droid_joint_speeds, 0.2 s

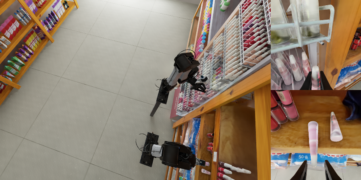R joints 4 97 7 54 1 1, 313 -211 12, 82 3 -57, 4 -100 0, 33. L joints 43 93 6 69 66 17, 281 282 110, 91 -40 -13, -41 -91 -1, 16. Camera -101 -240 1019, -12 37 -92, 95 30 0

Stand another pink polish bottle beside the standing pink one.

[-0.02, 0.23, 0.05, 0.04, -0.02, -0.01, 0.66, -0.15, 0.28, 0.10, 0.16, -0.08, -0.04, 1.00]
